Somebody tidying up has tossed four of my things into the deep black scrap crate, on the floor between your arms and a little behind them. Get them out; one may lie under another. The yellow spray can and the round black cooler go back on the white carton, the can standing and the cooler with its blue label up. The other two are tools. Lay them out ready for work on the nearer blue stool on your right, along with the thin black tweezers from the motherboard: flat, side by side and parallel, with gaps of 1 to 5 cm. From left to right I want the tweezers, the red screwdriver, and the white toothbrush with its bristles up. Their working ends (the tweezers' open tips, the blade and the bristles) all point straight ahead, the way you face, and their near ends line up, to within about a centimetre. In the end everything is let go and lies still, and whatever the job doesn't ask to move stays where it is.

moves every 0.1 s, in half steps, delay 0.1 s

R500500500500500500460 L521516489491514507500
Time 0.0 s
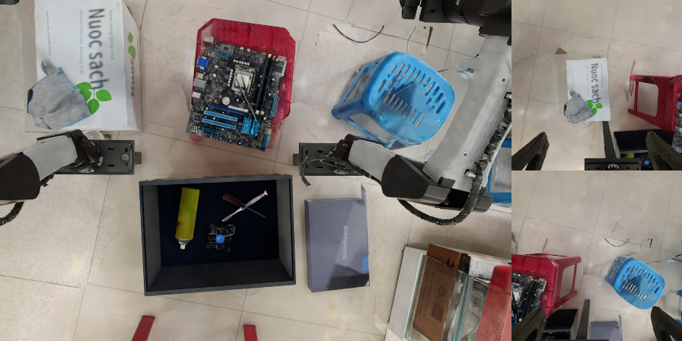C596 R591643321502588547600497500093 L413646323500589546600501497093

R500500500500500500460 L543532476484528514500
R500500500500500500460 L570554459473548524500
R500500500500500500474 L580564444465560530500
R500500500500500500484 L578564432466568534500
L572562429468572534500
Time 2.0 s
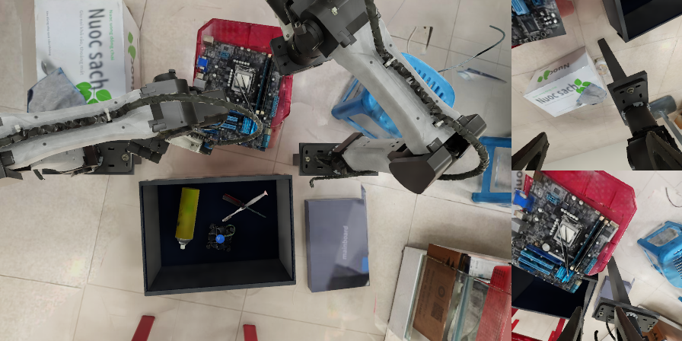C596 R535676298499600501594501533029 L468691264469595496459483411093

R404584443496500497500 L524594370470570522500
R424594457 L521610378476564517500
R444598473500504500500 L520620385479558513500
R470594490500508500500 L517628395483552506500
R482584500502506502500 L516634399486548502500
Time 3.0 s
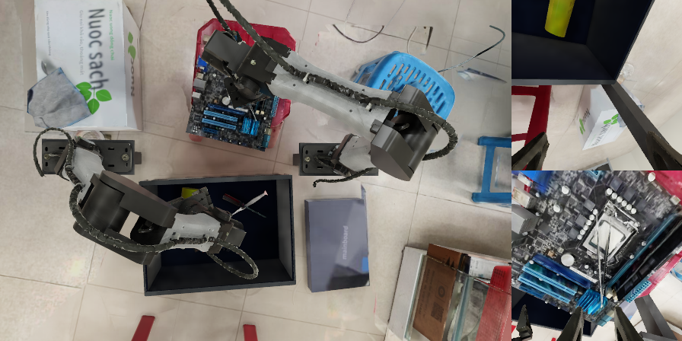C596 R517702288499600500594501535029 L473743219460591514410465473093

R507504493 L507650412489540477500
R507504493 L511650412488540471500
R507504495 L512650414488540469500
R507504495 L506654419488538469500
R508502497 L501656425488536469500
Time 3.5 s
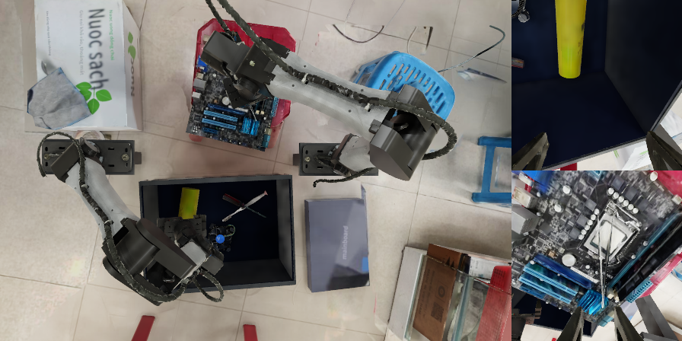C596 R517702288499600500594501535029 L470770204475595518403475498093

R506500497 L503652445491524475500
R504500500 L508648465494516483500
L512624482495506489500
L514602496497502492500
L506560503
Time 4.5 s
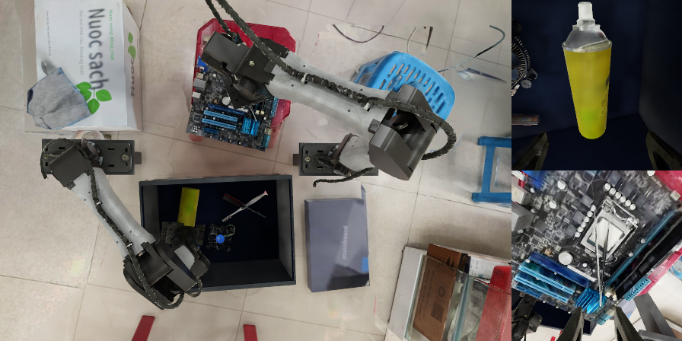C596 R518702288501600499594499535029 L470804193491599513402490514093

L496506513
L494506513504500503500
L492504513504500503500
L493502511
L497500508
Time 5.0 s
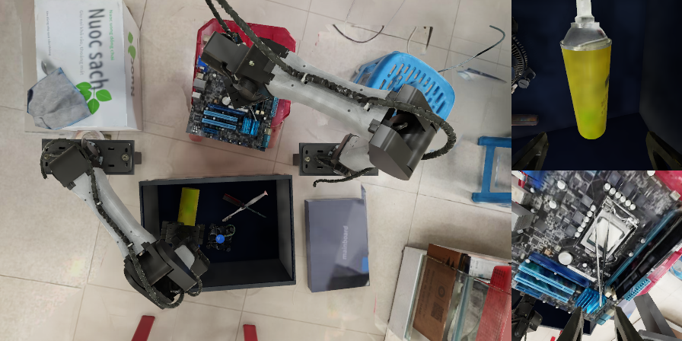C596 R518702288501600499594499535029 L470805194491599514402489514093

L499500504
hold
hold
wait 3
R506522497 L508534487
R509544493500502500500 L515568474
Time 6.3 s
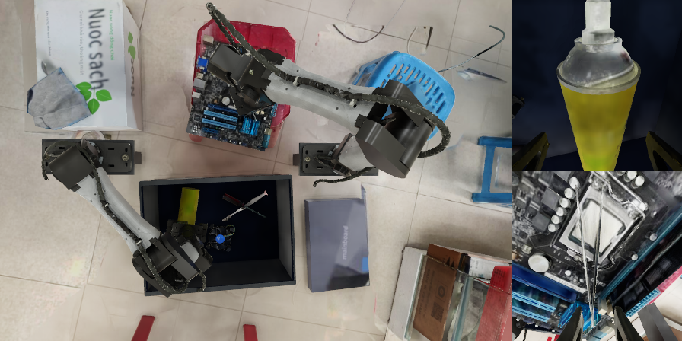C596 R522714285504600498594497535029 L471823193490598515402488514093

R485528508505502507500 L496538502
R487520508503502508500 L500530500
R489516505503502506500 L500524498
R489508505 L500512498
R491504505 L500504498
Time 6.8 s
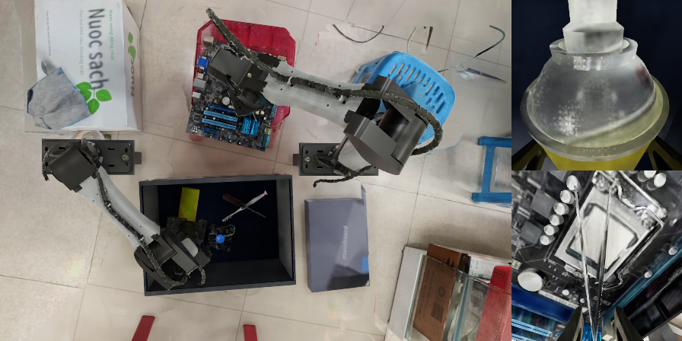C596 R521719286502600499594498535029 L471830194490598515402488514093

R492502503
R494502503 L501500496
R496502502 L501500496
R496500502 L501500496
hold
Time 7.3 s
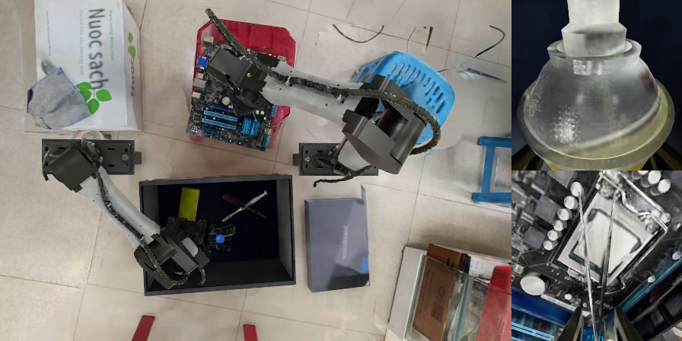C596 R521719286501600499594499534029 L471830193490598515402488514093

hold
hold
hold
hold
R500500500500500500472 L500500500500500500460
R500500500500500500472 L500500500500500500460
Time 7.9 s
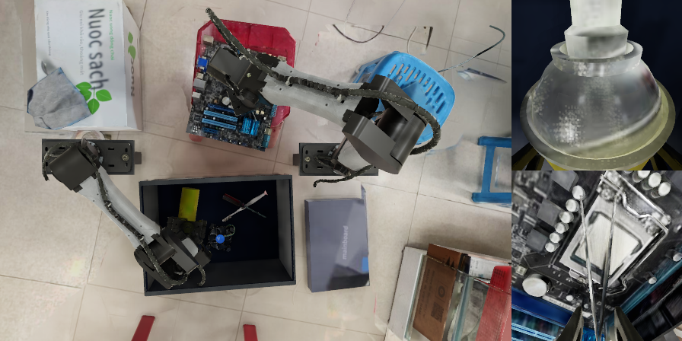C596 R520719286501600499594499534011 L471830193490598515402488514074

R500500500500500500490 L500500500500500500460
R500500500500500500491 L500500500500500500460
R500500500500500500491 L500500500500500500460
R500500498500500500491 L500500500500500500460
hold
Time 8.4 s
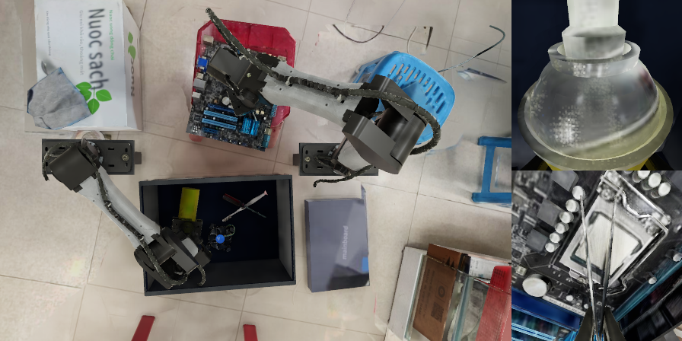C596 R520719287501600500594499534010 L471830193490598515402488514064

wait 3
R502472498 L502470498
R504446498 L503440496
R514402500500502500491 L505398491
R517366506500506502491 L517364478
R558376529498522498491 L544364448488528498490
R607406547493538489491 L555376439482556500490
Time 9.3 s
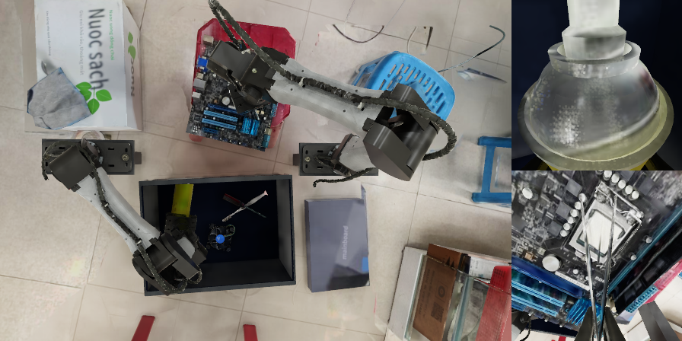C596 R521707287500600500595500532010 L466819199486597519402483515064

R650454554486548482491 L558378446483576508490
R659478551483548480491 L551366470488588516490
R654500539482536486491 L549340486494582519490
R655518529480528488491 L547318492498574520490
R655538515479514495491 L542304501500554518490
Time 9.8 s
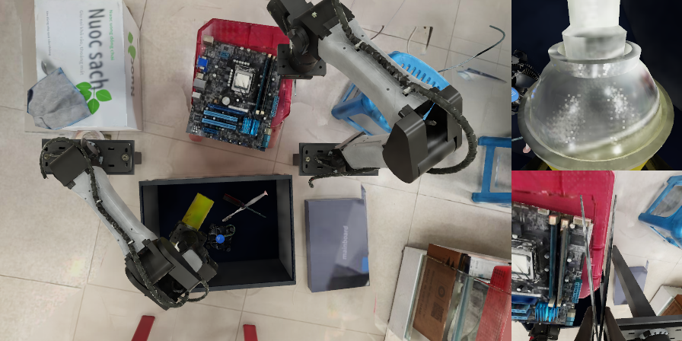C596 R552702301506599488599493493010 L476793192488598516420481557064

R650548510480504498491 L535300510504538518490
R644562504482494502491 L523302537510508517490
R640570505487488508491 L511306557516484516490
R637572503495484511491 L500312579524456513490
R639574503501482512491 L495316589528436511490
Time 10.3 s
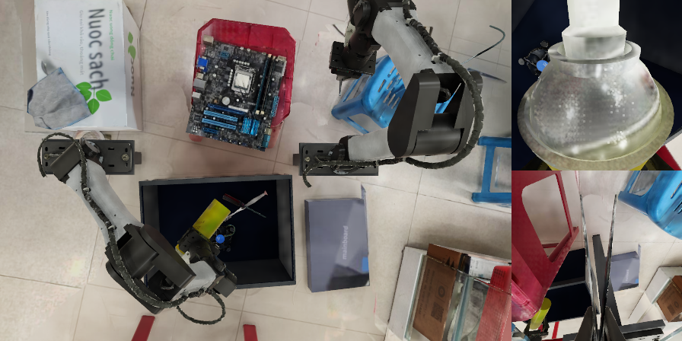C596 R583714300502596474598493481010 L485759195483597518424475560064

R639576499510478513491 L489328594529420505490
R639578497516476512491 L486336596531412502490
R640580493521474509491 L480348597532408500490
R640580493527472505491 L476356596534406498490
R640582491532470500491 L472364596536406496490
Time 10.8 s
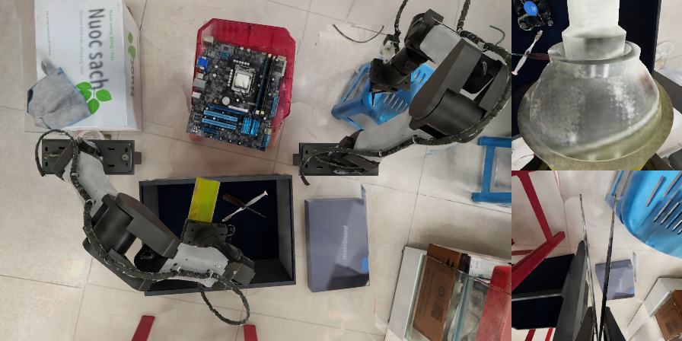C596 R608729296494597478598502481010 L487736208474595519406471515064

R642584489538470497491 L470368598537406493490
R638590489541470491491 L466374601537408491490
R634594490543470489491 L465378605539408489490
R601594502539470487491 L461382608539408489490
R578592514533472486491 L459386610541408489490
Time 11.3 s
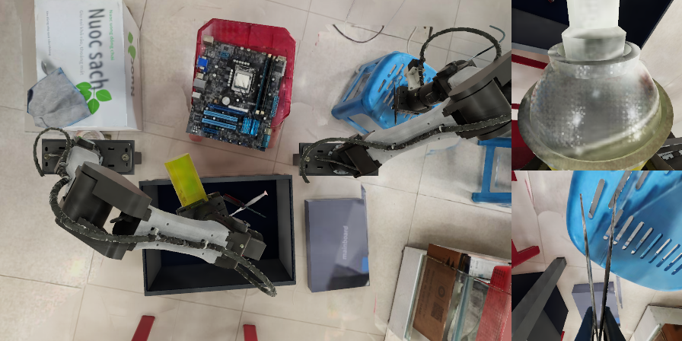C596 R634750286495600497599505488010 L487715227469593519415482450064

R552580526525478487491 L453394611543410489490
R536570532519482490491 L449398613545412488490
R532552530515490490491 L444406614545414488490
R530542529513494492491 L442412616547414488490
R523532523509494493491 L438424618549414488490
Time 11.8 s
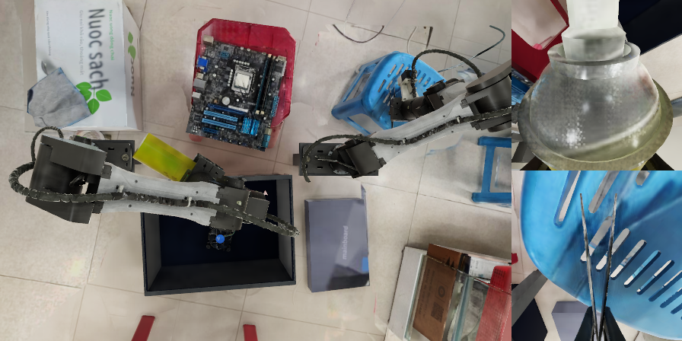C596 R638764287498600503600503496010 L484702245467592521451502413064

R519528520507496495491 L438432617551416488490
R514518516508496497491 L432444619555418489490
R514508514506496497491 L428452622558420493490
R512502513506496499491 L421466631560422497490
R510500513506496499491 L416474637563424500490
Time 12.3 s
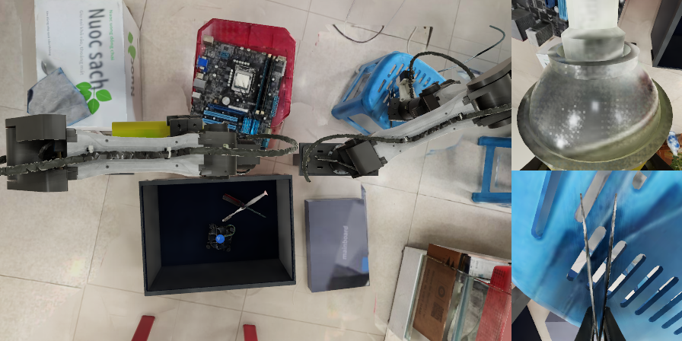C596 R640768288500600504600500497010 L475695270460588526510533406064

R507502511506496499491 L407490646567430504490
R505502509 L406500651569436506490
R505502507 L404516653569446508490
R503500506 L406526653570454512490
L404536651570462515490
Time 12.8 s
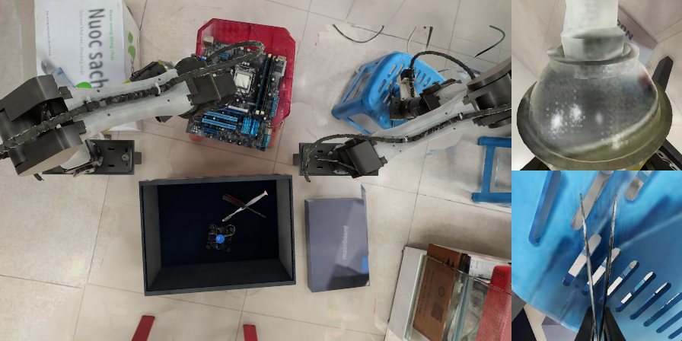C596 R640768289500600507600500499010 L456700297442575530547562436064

L404538649570468515490
L401536647574470513490
L401534647578470513490
L397532646584470512490
L395530644590468513490
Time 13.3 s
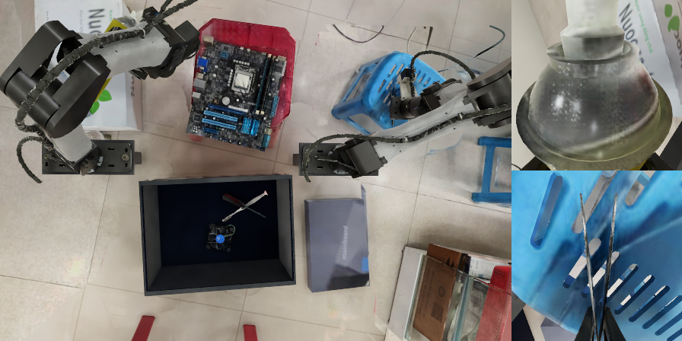C596 R640768290500600507600500499010 L437713318428562532555579472064

L392522636596464512490
L395514632600462512490
L398502621604462511490
L399494613606460511490
L398486603608460509490
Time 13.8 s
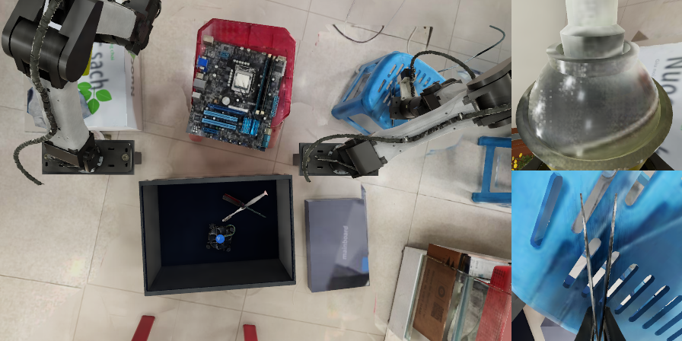C596 R640768290500600507600500499010 L414728338418547533555579525064

L397480597608458509490
L399472593612460506490
L400466591615460504490
L400466587619464503490
L397466583621466503490
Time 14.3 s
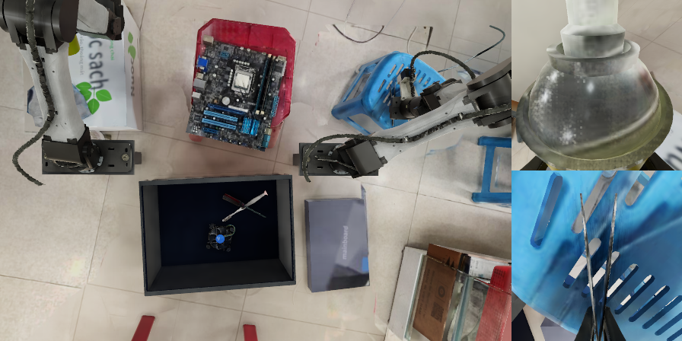C596 R640768290500600507600500499010 L392739352411533532545548575064

L410480570611472502490
L423494558601478504490
L457500546577488505490
L482504536557494505490
L495492529543496505490
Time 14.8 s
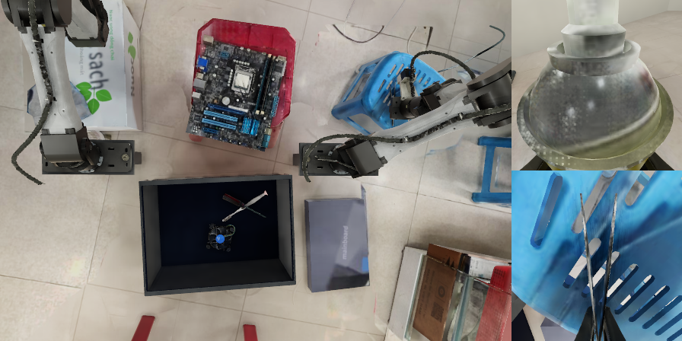C596 R640768290500600507600500499010 L378749357407519530533515593064

L500500530534500502490
L503508526526502499490
L505516524520506498490
L507514521516510496490
L509512521513512494490
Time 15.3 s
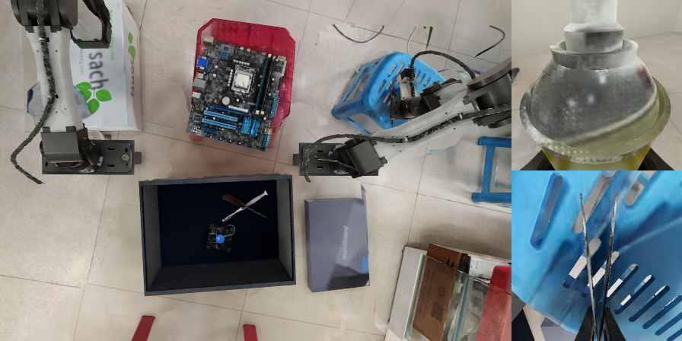C596 R640768290500600507600500499010 L377750358404512526527507596064

L509510523511514495490
L509510523511514493490
L509510523511514493490
L509510523509514493490
L509510523509514493490
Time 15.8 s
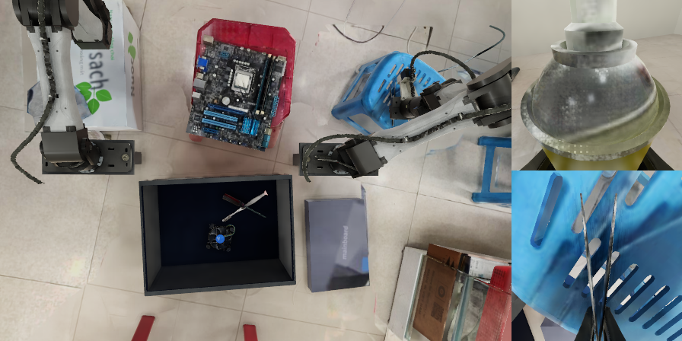C596 R640768290500600507600500499010 L377750358404512526527506596064

L509508523509514493490
L509508523509514493490
L509510523509514493490
L509508523509514493490
L509510523509514493490
L509510523509514493490
R500498498498500502540 L503506510509506493530
R500496500498500500540 L499502494509500493530
R502474500500500500540 L499500494509500495526
R504450501500500500540 L497494488506496499500
R500408502500498498539 L515484490506496501500
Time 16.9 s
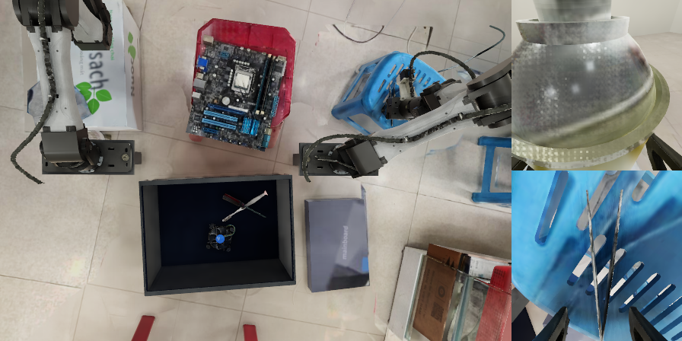C596 R639768289499600506600502499064 L378752358405515528529504596092

R494374503498496498520 L535482486506496501500
R451370498480474502500 L568474476506496501500
R406382493461454509500 L597462470508494503500
R363406483448434517500 L601442473497498504500
R349420466442428519500 L592426479485502506500
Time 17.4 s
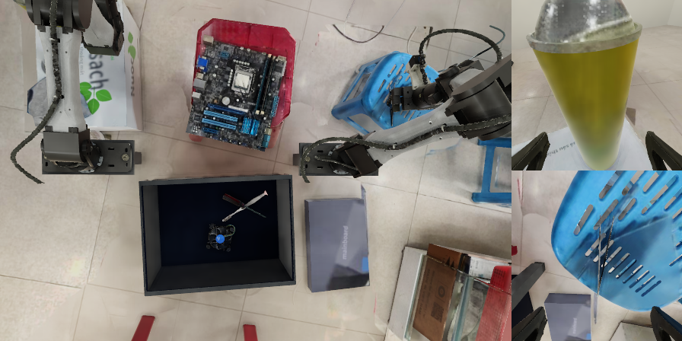C596 R635745293502600500599499513093 L389755354407518531533507594092

R357422449442426519500 L571424475461508507500
R367418448446424519500 L559430469438514506500
R372414445450422520500 L554434461424520503500
R376414443452420522500 L558438461417526496500
R379414436455418526500 L565436456414532488500
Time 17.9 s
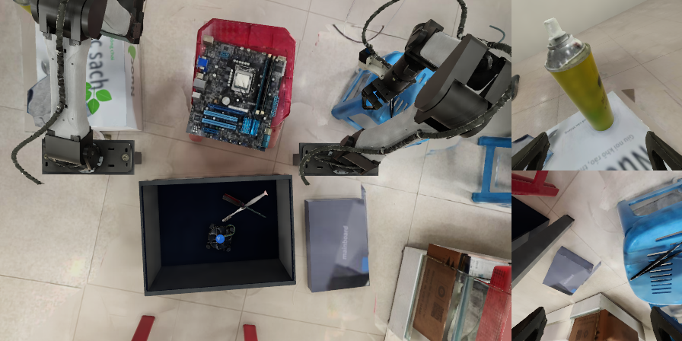C596 R606729291501595469575520563093 L406743351412531535545536582092

R381414434457418527500 L571434451411534485500
R385412432460420531500 L573428441411536479500
R386410429460420533500 L576424432410538473500
R388410427462422537500 L581414421413540466500
R390410429464422539500 L586408417418540460500
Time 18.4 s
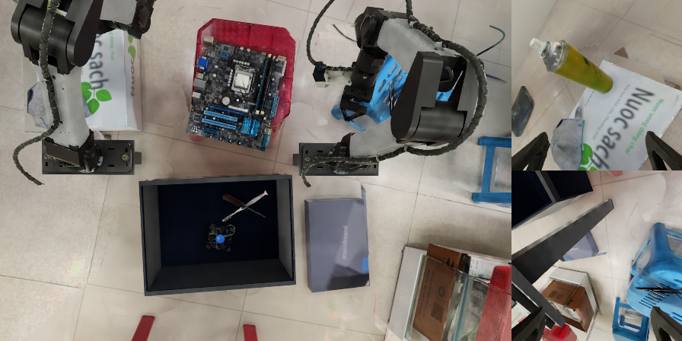C596 R582715283511587452525544586093 L422731344428563531569557545092

R394412426467424542500 L594398410424542453500
R396416422467426544500 L599392403429544446500
R401420419467426544500 L601386391434548442500
R403424417469426546500 L601382385440550439500
R409430417470428548500 L597384385450548438500
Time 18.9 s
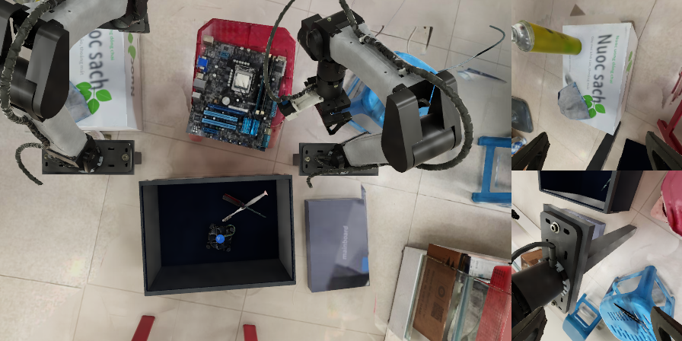C596 R563704274517584448472555579093 L440714332459590517591540508092

R413436414470428548500 L591388390458548439500
R417448412469428546500 L575404402467542448500
R417456412471426546500 L562416416474536455500
R416476406471426544500 L540444445484526470500
R415492402473426540500 L520464467492518483500
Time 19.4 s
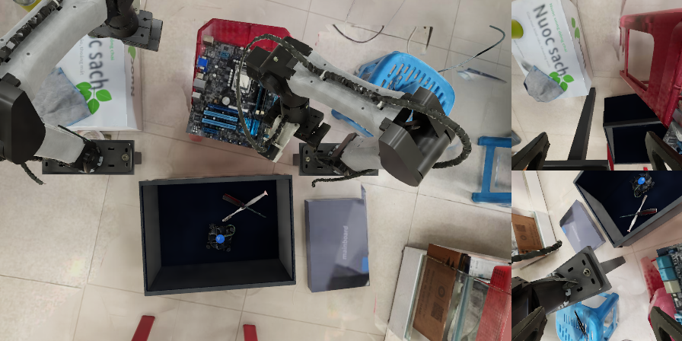C596 R543696258523582448420546537093 L456696315497600500598503480092

R414532394477428529500 L508476483499512492500
R408566390487432524500 L505478491503508496500
R413598396497442521500 L504478498508506497500
R418618403504452520500 L502478500508506497500
R425632415511458523500 L500480502508504497500
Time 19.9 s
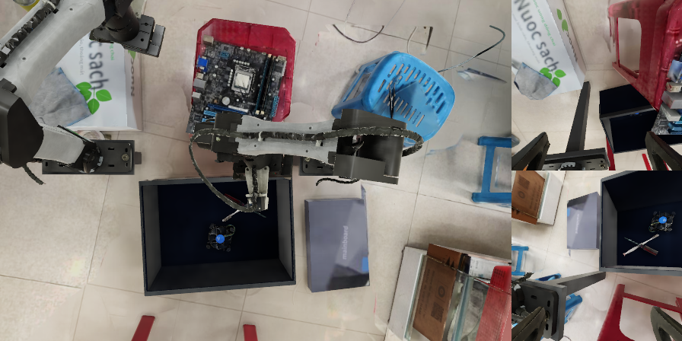C596 R530710236541581458409540489093 L457695313500600497597500477092

R430640420513460527500 L498486502506504499500
R437648427514458533500 L500494502
R441654433515456536500
R444660434513454541500
R448662436513452543500
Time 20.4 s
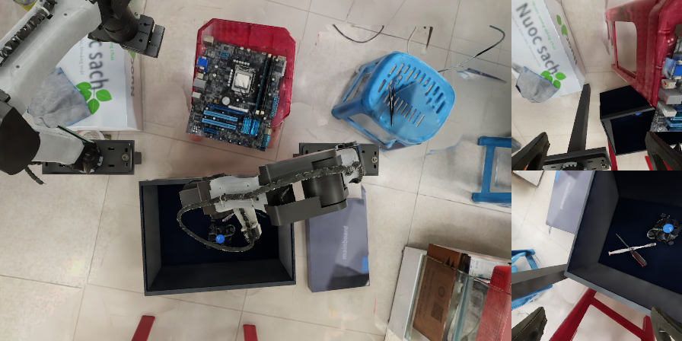C596 R525740221541589480413532462093 L457693313501600499597499475092

R450662436512450547500
R452662435508450549500
R456662435506448552500
R458664435505446554500
R464662436503442556500
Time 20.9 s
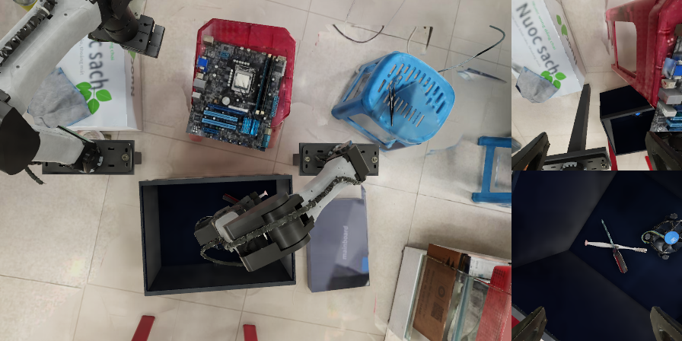C596 R523774209524597499426518436093 L458693313501600499597499475092

R466662438501438556500
R470654449498444549500
R469646458497450539500
R468618472495468527500
R470596482494482519500
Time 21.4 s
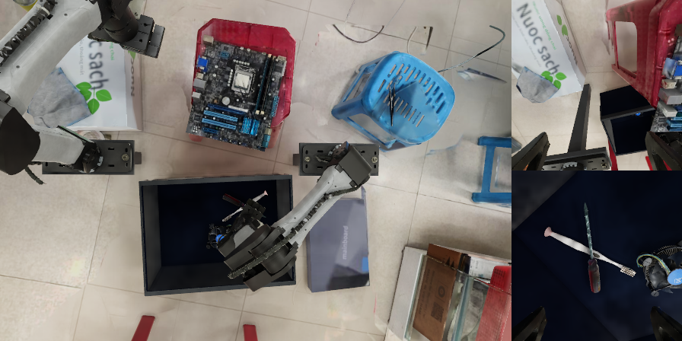C596 R524803202503600505448506415093 L457693313500600499597499475092

R476554489496490513500
R485524494497494508500
R492506497499496504500
R496502499
hold
